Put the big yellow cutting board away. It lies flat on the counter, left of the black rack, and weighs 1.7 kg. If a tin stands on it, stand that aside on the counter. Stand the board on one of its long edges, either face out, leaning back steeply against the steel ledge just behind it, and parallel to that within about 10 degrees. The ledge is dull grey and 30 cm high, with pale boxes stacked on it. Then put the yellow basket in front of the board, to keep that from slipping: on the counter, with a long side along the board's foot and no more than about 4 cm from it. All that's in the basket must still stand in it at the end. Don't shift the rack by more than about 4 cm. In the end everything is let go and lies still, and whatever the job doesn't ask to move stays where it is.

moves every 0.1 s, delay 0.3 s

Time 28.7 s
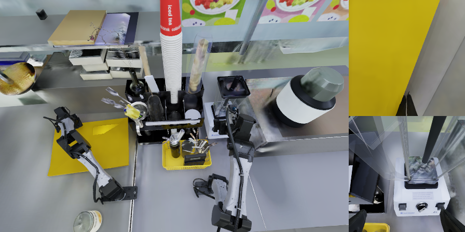C557 R560662350498556583600500503092 L314741393474585546459447575000

L489533443483489493500
L485532442485489495500
L483532439486488495500
L482531435486487496500
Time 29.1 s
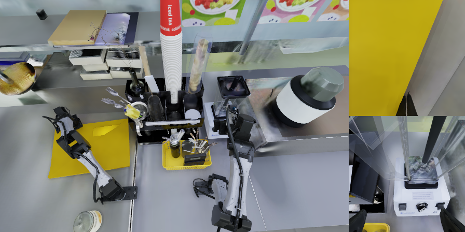C557 R560662350498556583600500503092 L317741390478589541457454577000

L482531437486487496500
L481530436486487496500
L480530434486486496500
L480530436486487496500
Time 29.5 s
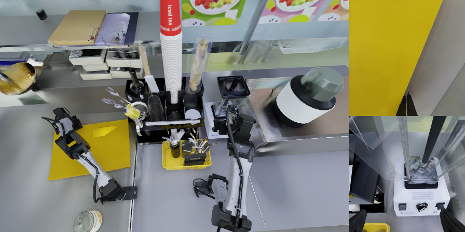C557 R560662350498556583600500503092 L317741387478589540456455577000

L479530433486486497500
L480530437486487497500
L480530433486486497500
L480530436486486497500
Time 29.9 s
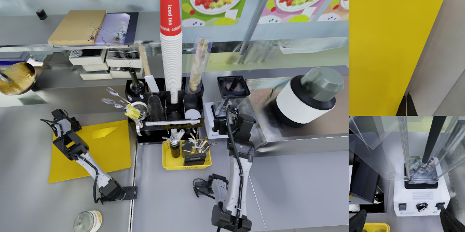C557 R560662350498556583600500503092 L316741385479589540455455577000

L479530432485485497500
L479530435485486497500
L480530438485486498500
L479529435485486498500
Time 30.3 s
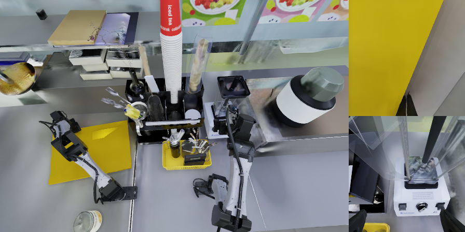C557 R560662350498556583600500503092 L316741382479589540453454576000

L479529435485486498500
L480530436485486498500
L479530433485485498500
L479529435485485498500
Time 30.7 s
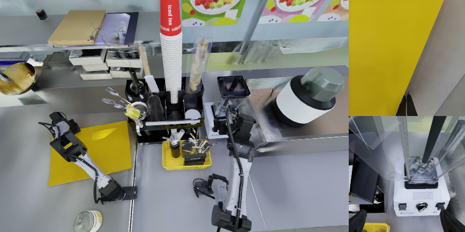C557 R560662350498556583600500503092 L316741380479589540453454575000

L480530436485486498500
L479530432485485498500
L479529433484485498500
L480530435484485497500
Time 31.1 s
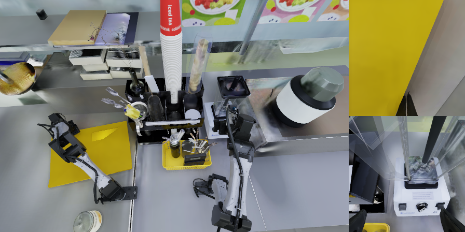C557 R560662350498556583600500503092 L315741378478589540452454575000

L479529432484485497500
L480529433485485498500
L480529434484485498500
L481529436484486498500
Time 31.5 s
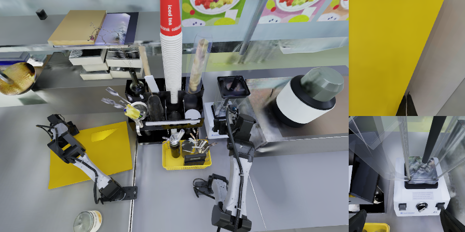C557 R560662350498556583600500503092 L314741377478589540451454574000

L480529433484485498500
L481529433484485498500
L481529434484485498500
L481529436484486498500
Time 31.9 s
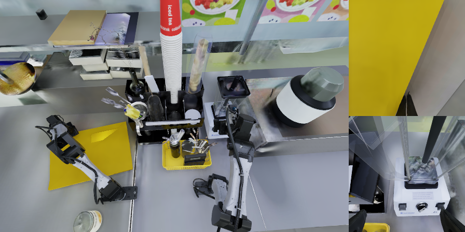C557 R560662350498556583600500503092 L314741375478589540450454573000

L481529432485485498500
L481529432485485498500
L481529433484485498500
L482529437484486498500
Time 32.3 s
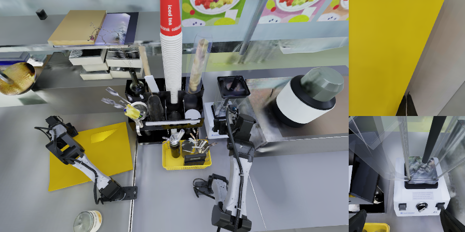C557 R560662350498556583600500503092 L313741373477589540449454573000

L482529432484485498500
L482529432484485498500
L482529433484485497500
L483529436484486497500
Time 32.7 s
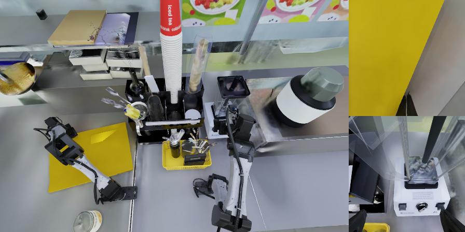C557 R560662350498556583600500503092 L313741372477589540448454572000

L483529432484485498500
L483529432484485498500
L483529433484485497500
L484529436484485497500
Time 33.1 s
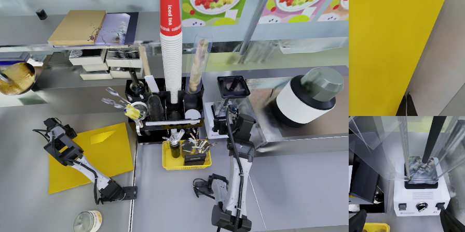C557 R560662350498556583600500503092 L312741370477589540448454572000

L484529432484485497500
L484529432484485497500
L484529432484485497500
L485529435484485498500
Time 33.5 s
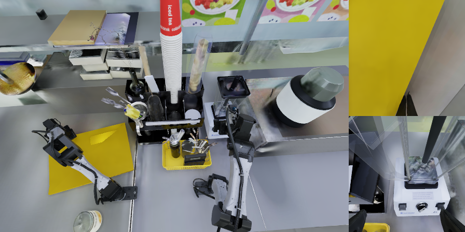C557 R560662350498556583600500503092 L312741369476589539447454571000

L485529431484485498500
L485529431484485497500
L485529433484485497500
L485529429484484497500
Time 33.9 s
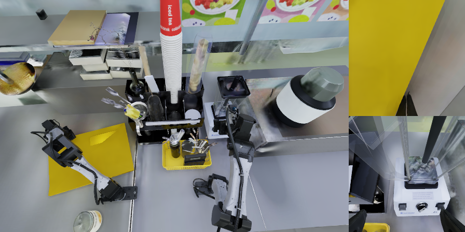C557 R560662350498556583600500503092 L311741367476589539446454571000

L486529431484485497500
L487529433484485497500
L487528431484484497500
L488529433484485497500
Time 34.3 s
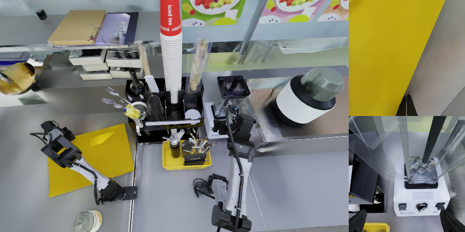C557 R560662350498556583600500503092 L310741365475589539445454570000

L488529434484485497500
L487528431484485497500
L488528433484485497500
L488528434484485497500
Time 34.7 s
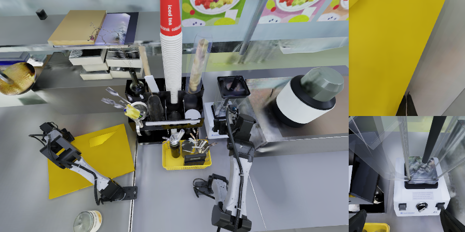C557 R560662350498556583600500503092 L310741363475589538444454569000

L485524443487486499500
L483518451490488501500
L477500466496489505500
L471481480502491509500
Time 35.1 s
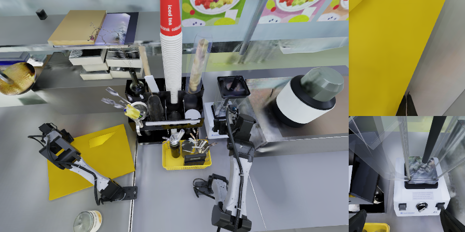C557 R560662350498556583600500503092 L309741361475589538443454568000

L474467478502491509500
L477452477502491509500
L492439467500495509514
L505426458498498511510
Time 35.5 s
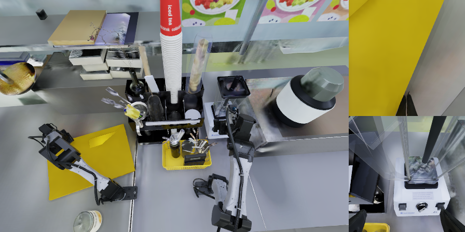C557 R560662350498556583600500503092 L308741361473588539444452567000

L500433462499498511519
L501447473496496510511
L509458482494494508506
L518460484492493506500
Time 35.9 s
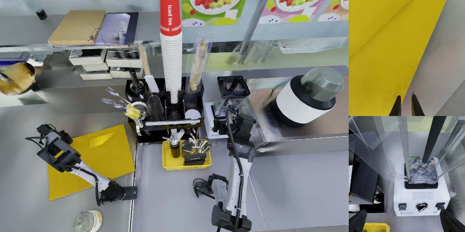C557 R560662350498556583600500503092 L314735355474589537444455570014

L521457491491492507512
L521456493490491508512
L515458492492490509506
L514459488491489511512
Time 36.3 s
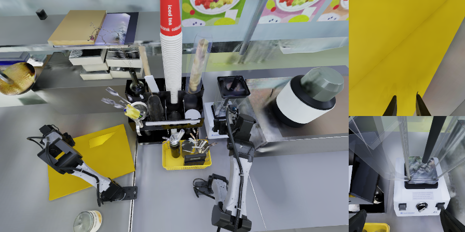C557 R560662350498556583600500503092 L323734348479595525442468575025

L515459484489488511512
L512458486491489512506
L511457486491490515512
L513456482490491516512
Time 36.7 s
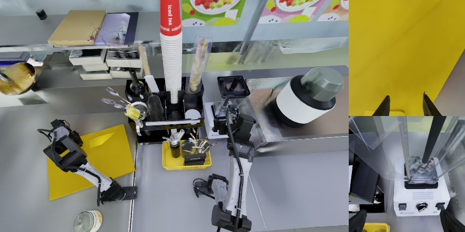C557 R560662350498556583600500503092 L337733346481598507440483578043

L508457484492491515506
L507454484492492518513
L508453481491493519512
L505454485494494519506
